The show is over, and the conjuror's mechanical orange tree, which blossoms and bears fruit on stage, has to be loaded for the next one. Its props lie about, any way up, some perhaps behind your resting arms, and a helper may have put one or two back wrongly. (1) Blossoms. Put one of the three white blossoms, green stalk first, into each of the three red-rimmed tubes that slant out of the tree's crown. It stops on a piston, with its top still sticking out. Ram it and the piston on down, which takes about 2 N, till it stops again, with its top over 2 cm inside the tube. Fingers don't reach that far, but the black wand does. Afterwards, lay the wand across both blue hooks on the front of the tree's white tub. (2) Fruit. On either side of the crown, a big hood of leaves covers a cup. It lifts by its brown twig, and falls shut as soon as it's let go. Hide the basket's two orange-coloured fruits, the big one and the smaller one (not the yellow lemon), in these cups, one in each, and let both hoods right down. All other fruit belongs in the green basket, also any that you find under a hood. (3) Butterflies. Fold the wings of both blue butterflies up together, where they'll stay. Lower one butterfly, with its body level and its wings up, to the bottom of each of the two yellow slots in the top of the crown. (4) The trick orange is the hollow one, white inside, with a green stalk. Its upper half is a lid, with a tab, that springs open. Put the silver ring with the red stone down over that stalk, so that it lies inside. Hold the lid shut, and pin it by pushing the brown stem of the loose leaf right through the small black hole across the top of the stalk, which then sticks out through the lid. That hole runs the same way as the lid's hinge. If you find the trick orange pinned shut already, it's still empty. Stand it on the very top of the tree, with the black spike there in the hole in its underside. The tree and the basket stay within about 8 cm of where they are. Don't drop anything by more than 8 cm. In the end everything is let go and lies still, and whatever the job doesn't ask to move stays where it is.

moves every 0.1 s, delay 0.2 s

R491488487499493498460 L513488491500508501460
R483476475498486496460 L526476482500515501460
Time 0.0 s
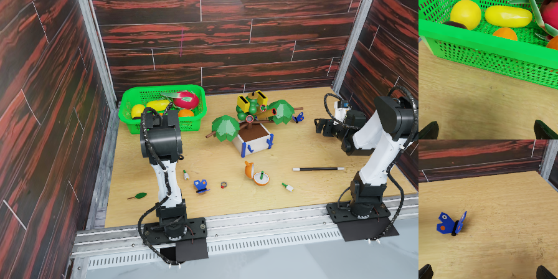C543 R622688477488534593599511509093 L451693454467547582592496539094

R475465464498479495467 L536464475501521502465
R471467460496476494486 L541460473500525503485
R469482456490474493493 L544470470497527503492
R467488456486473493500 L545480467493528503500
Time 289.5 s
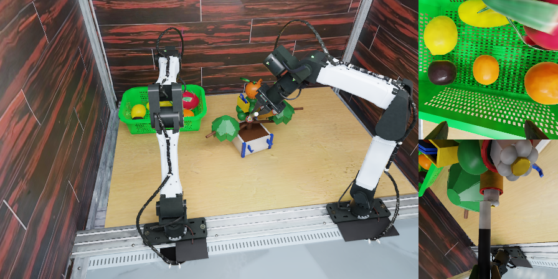C543 R535645432443582510569554451010 L454670485471591531595524520076

R499509494499501498491
R500509496
R500508498
R500508498
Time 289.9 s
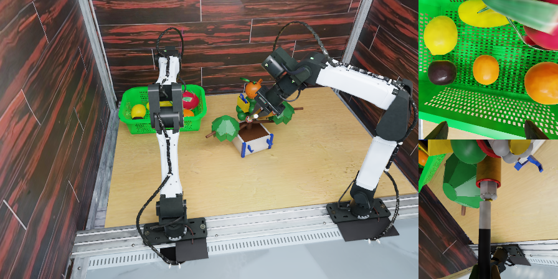C543 R535646430443582509569553451010 L454670485471591531595524520076

R500508498
R500508498
R500508498
R499506498
R499503499
hold
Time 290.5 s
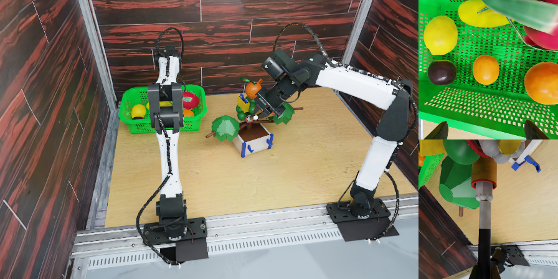C543 R535647430444583509570552451010 L454670485471591531595524520076

hold
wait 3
R500504503
R501506507
R501508510
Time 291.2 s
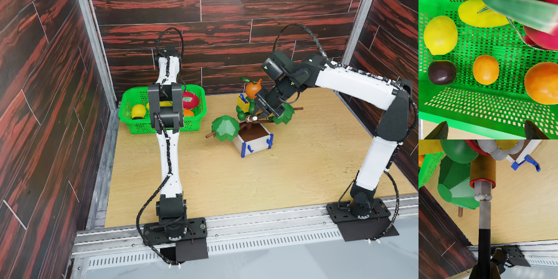C543 R535648430444582509569552450010 L454670485471591531595524520076

R501510512
R501512514
R502514516
R502515517
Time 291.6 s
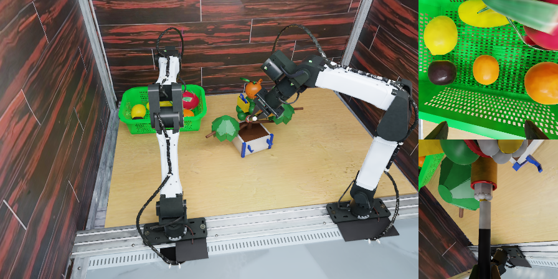C543 R535648431443582509569553450010 L454670485471591531595524520076

R501516517
R501517518
R500519519
R500518517
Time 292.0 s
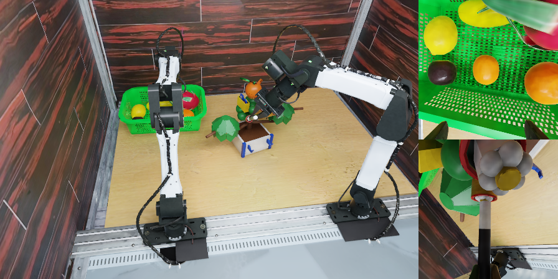C543 R536649433442581509568554450010 L454670485471591531595524520076

R500517516
R500516515
R500516515
R500515513
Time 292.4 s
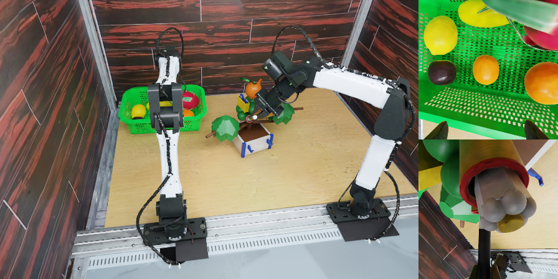C543 R536651436443581509568554450010 L454670485471591531595524520076

R500514511
R499513510
R500512509
R500512509
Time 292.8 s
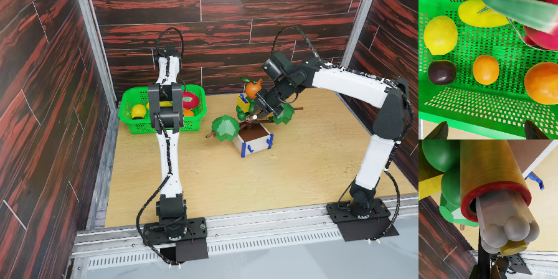C543 R536652437443581509568554450010 L454670485471591531595524520076

R500512509
R499510506
R499507503
R499506502
R500505502
R500505502
R500505502
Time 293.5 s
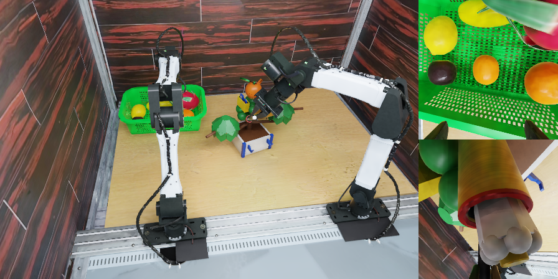C543 R536653437443582509569553450010 L454670485471591531595524520076

R500505502
R500505502
R500504502
R500504502
R500503502
R500501502
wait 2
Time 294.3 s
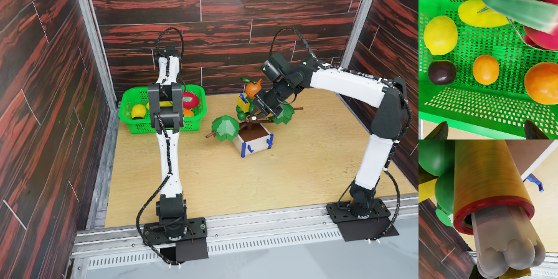C543 R535654437444582508569553451010 L454670485471591531595524520076

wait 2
R500496497
R500492492
R500488488
R500484485
R499480481
R499478478
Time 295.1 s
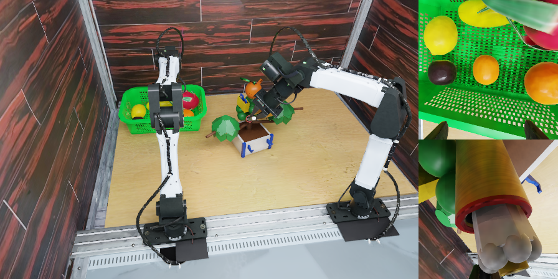C543 R536653437445583509570552451010 L454670485471591531595524520076

R500473473
R501468468498502502491
R510459474497502509491
R520452482495503515491
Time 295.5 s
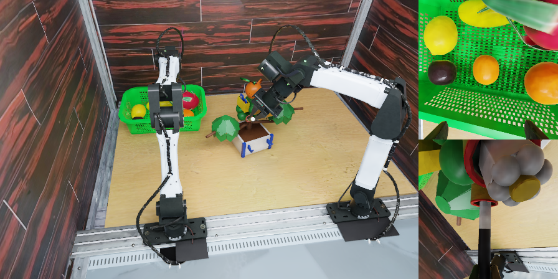C543 R534650431446584509571550451010 L454670485471591531595524520076

R530448491494503521491
R534451497492503524491
R531466497490501526491
R525475497490499527491
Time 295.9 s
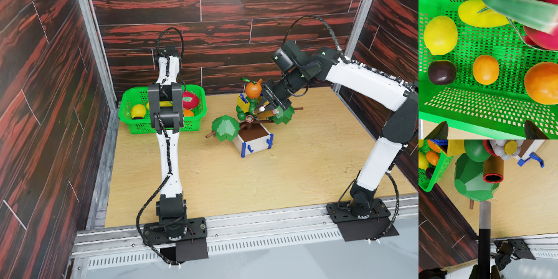C543 R542636431435575510560559447010 L454670485471591531595524520076

R520485496491497528491
R515486496493496528491
R508485494496495525491
R504483494498494523491
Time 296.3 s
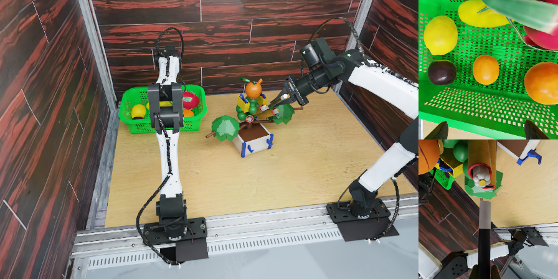C543 R553636434422562508544564437010 L454670485471591531595524520076

R501483495499494521491
R502486496499495518491
R502487495499495516491
R500485492500495513491
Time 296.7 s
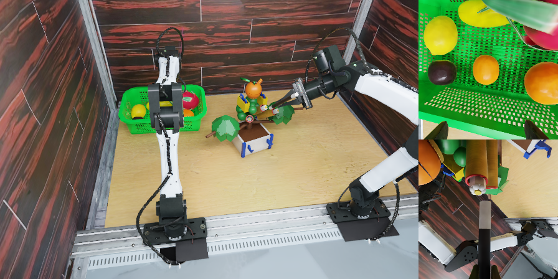C543 R556637436413550506534567434010 L454670485471591531595524520076

R497486492501495510491
R495488493501496508491
R495491495501496507491
R496495496500497506491
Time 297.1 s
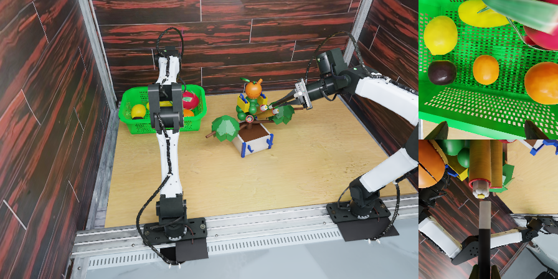C543 R556636438410544505530569435010 L454670485471591531595524520076

R496495495500497505491
R497495495499497504491
R497494494499497504491
R498494494499497504491
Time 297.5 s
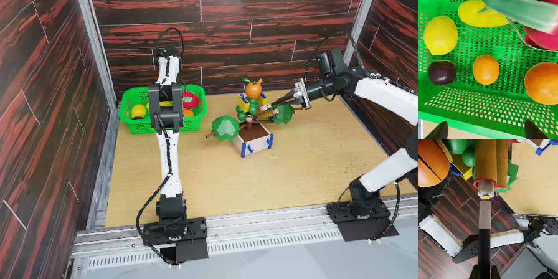C543 R556636438410543505530570436010 L454670485471591531595524520076

R498493493499497504491
R498493493499497504491
R498493493499497504491
R498493493499497504491
R498493493499497504491
R498494494499497504491
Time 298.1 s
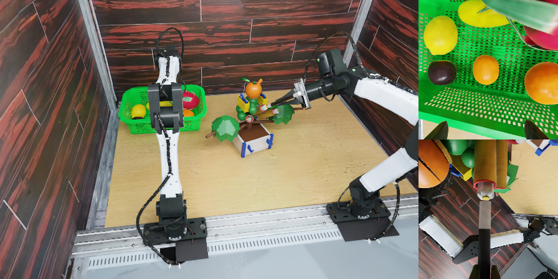C543 R556636438410543505530570435010 L454670485471591531595524520076

R499495495500498503491
R500497496
R500498497
R501498497
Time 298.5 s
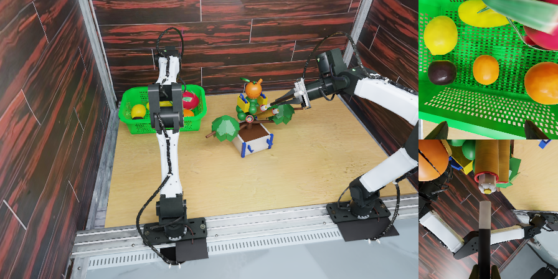C543 R555635437409540503529570435010 L454670485471591531595524520076

R501498497
R501498497
R501498497
R501498498
R501498497
R501498498
R501498498
R501498497
R501498498
R500500500
R499503502
R498505504
R498508505
R497509506
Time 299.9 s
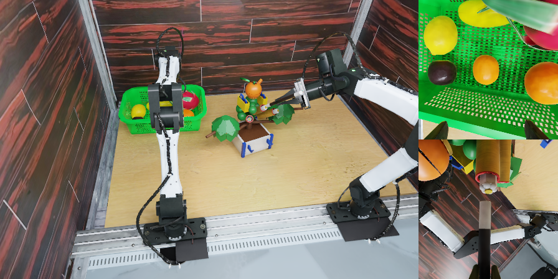C543 R555636437408540503529571436010 L454670485471591531595524520076

R497509507
R498507505
R498507505
R498509507
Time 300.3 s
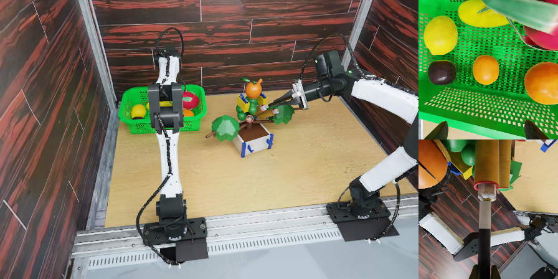C543 R554637439408539502529571436010 L454670485471591531595524520076

R498510507
R499509506
R500507505
R501506504
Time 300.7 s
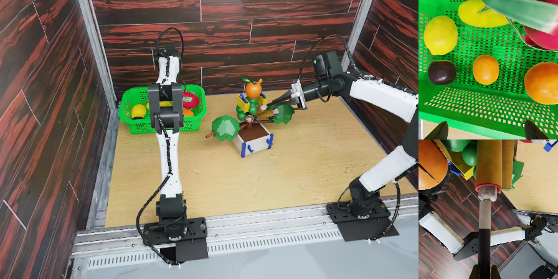C543 R553638440408539501529571436010 L454670485471591531595524520076

R501506504
R501506504
R501506504
R501506504
R501506504
R501505503
R501503502
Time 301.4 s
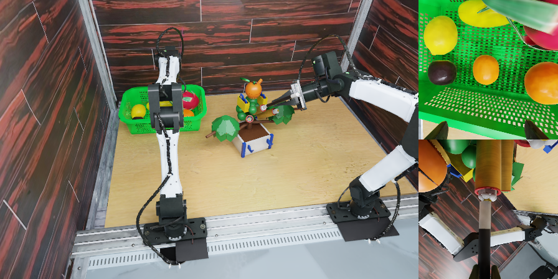C543 R553639440408539501529571436010 L454670485471591531595524520076

R501502502
R501502501
R501502501
R501502501
R501502501
R501502501
R501502501
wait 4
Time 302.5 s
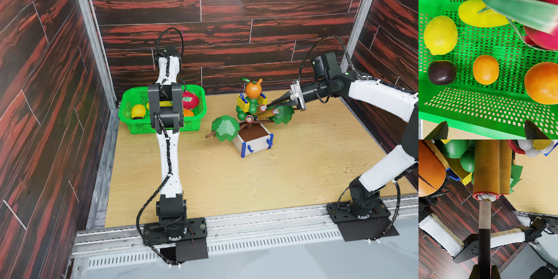C543 R553639440408539502529571436010 L454670485471591531595524520076

hold
hold
R499502502
R498505504
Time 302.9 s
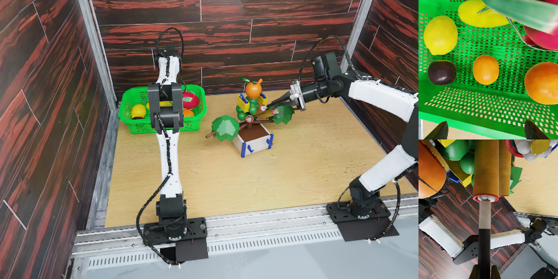C543 R553640441408539503529571436010 L454670485471591531595524520076

R497507507
R496509509
R496509510
R496508509
R496507509
R495507509
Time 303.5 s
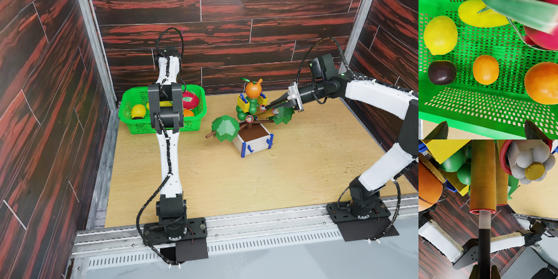C543 R552643443409540503529570434010 L454670485471591531595524520076

R496506509
R496506508
R497505507
R497505507
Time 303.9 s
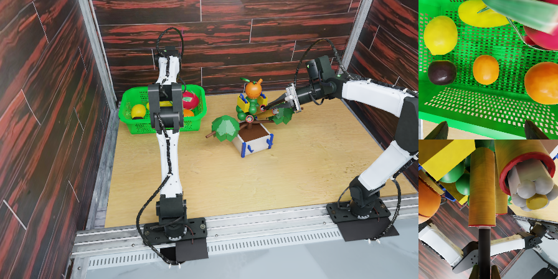C543 R551645445408540502529570435010 L454670485471591531595524520076

R497505507
R497505506
R497505506
R497505506
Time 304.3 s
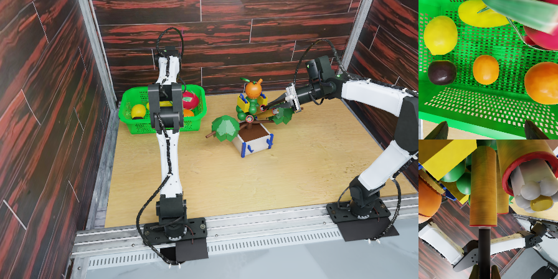C543 R551645445408539501529570434010 L454670485471591531595524520076

R497505506
R498502504
R500500501
hold
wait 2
